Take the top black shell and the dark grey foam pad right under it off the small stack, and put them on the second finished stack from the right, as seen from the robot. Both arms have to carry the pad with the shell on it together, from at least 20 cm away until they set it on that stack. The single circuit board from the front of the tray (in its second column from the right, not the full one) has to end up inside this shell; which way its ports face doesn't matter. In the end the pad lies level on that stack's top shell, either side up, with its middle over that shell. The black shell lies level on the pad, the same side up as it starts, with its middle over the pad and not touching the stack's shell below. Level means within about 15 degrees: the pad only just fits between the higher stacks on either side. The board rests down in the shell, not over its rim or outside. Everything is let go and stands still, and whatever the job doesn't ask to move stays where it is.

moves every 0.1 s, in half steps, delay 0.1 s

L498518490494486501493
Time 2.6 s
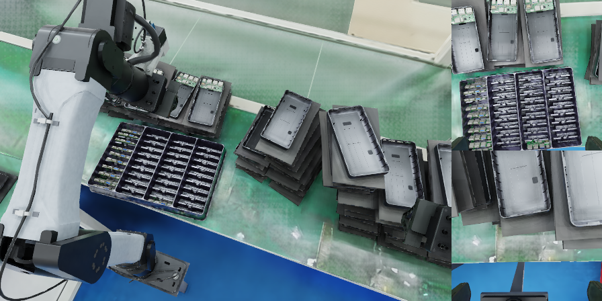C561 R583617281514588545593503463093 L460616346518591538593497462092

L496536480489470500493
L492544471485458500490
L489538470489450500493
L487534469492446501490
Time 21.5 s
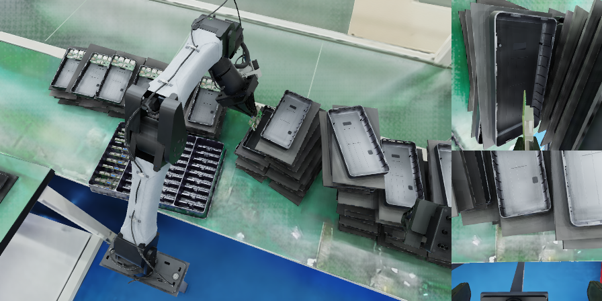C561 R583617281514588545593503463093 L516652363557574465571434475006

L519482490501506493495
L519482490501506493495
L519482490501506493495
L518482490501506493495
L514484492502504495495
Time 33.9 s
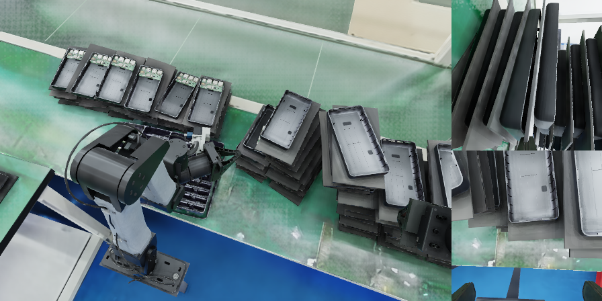C561 R578615284516583553597497475082 L508672342594509534508400506001

R465490510515480468488 L471482519
R470492511514482466492 L464478524
R474490511514484466489 L460472530504496498499
R478490509515486463492 L457464536506494498499
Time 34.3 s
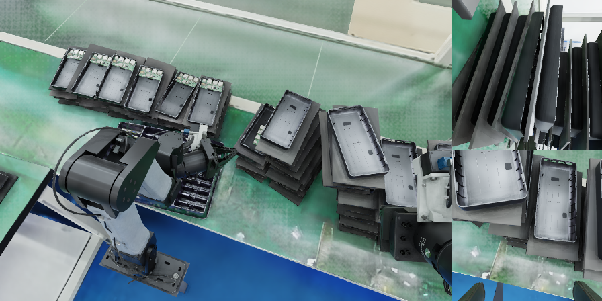C561 R569613286518575564598484491069 L505672344594512532509401509001

R481488510517486463488 L452458540510494498499
R483488511517488463492 L451452543512494497499
R486484513519490462489 L455440543516496496499
R485482515521490463492 L461426541517498493499
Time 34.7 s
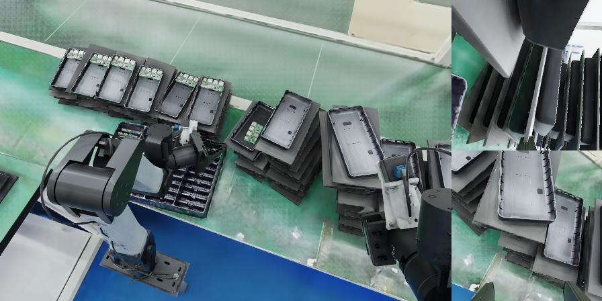C561 R561612288518565574594467507054 L498672348593515534510402515001

R485480517523490462488 L468410537518500492499
R487478516523488462492 L477396532523504492499
R485478515522486460489 L485382526525506492499
R482480514521484458492 L490374522525506492499
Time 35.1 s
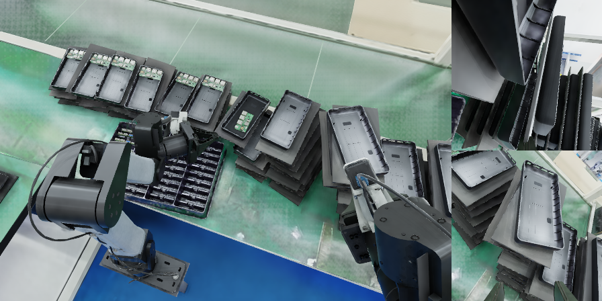C561 R554610291516552584586451515039 L492666354591515538509402517001

R479482518521482456488 L494368516523504492499
R479484518522482456492 L496362510521502493499
R474490520520480455489 L497364503520500491499
R468498522519478453493 L497366497522500491499
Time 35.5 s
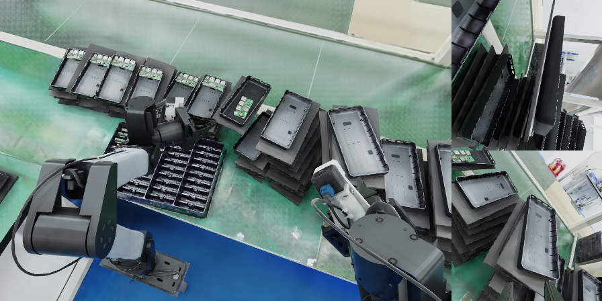C561 R547607294511538592574435518024 L491653356592513538508402515001

R462506529516476452500 L496376484517498489499
R457516531516476450500 L496384476515496489499
R448524537515474448500 L497388462514494487499
R440534538512472447500 L498392455514492487499
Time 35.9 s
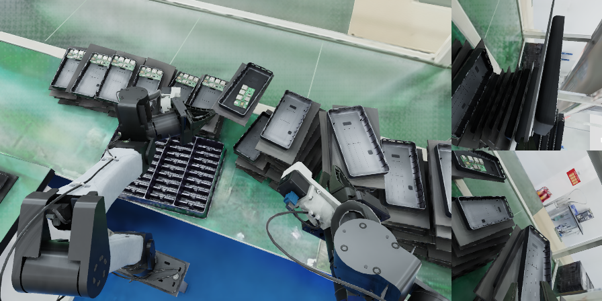C561 R539608300505524597559421517019 L491641353591510539505401513001

R435540541512468447500 L501400445514492487499
R429544543510466448500 L500414439510492487499
R449538528504474459500 L503440455509494490499
R450536530505476461500 L502466473505496491499
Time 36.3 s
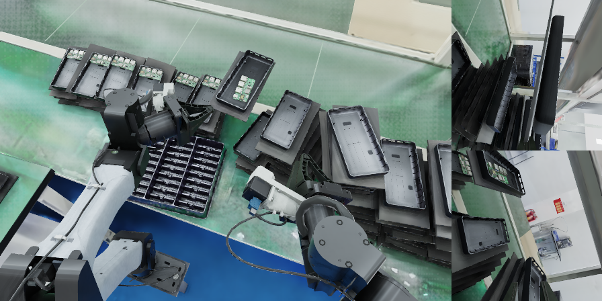C561 R529612307494514599538409515019 L491629346590504544501400508001

R443532539510474463500 L502484488501498493499
R456528530506480469500 L501488491
R458536533504480468500 L502482488504502494499
R453536542507480471500 L502482488505502496499
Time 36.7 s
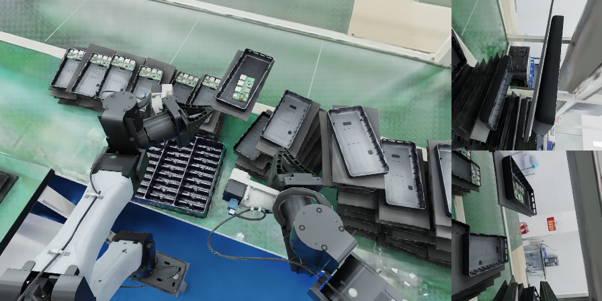C561 R522617313486512598522404515019 L491628345589503545499400509001

R466524532507484480500 L502482488505502496499
R466532532503484477500 L502486490
R469524535506486482500 L502494495
R471526538504488483500 L503500497
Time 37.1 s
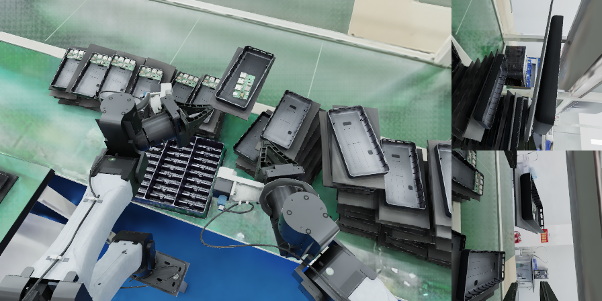C561 R516620319479509597512401511019 L491626344589501545497400507001

R480526524501490487500
R487518521501494491500
R492512521
R493514525
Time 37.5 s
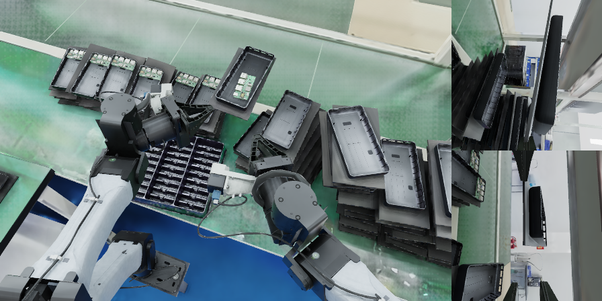C561 R513624324476509597506401511019 L491626344589500545497400507001

R494508522
R495500519
R497494519
R495492519
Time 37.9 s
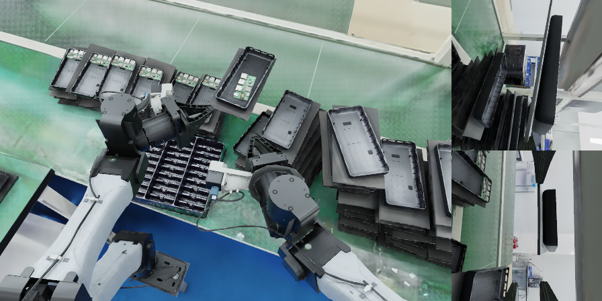C561 R512628327476511596504401513019 L491626343589500545497400507001

R495488519
R495484515
R498478510504498505500
R499472507506498504500
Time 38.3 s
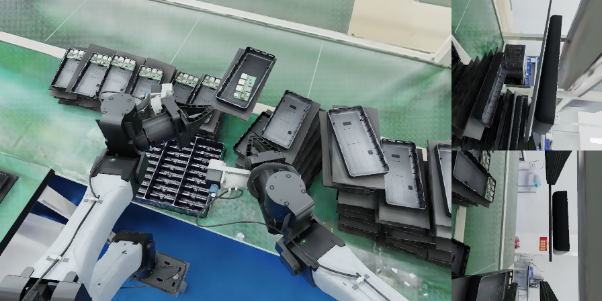C561 R512630328476512596503401514019 L491626343589500545497400507001

R499472507506498504500
R499472507506500504500
R499472507506500504500
R500478504506500504500
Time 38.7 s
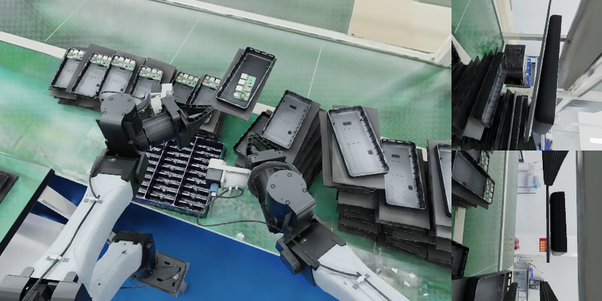C561 R512628329475512596504401513019 L491626343589500545497400507001

R500488504
R499496503
hold
hold
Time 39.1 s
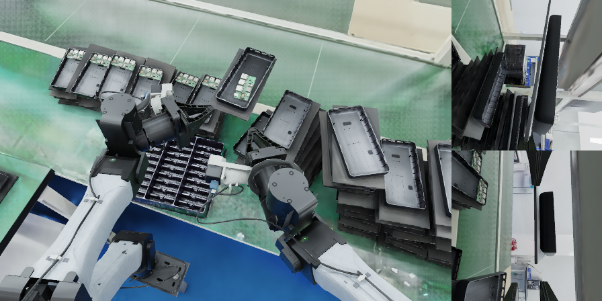C561 R511626329475509596505401511019 L491626343589500545497400507001

hold
R498496512509502496500
R495496524518502492500
R495506530517502489500
R496518526512502486500
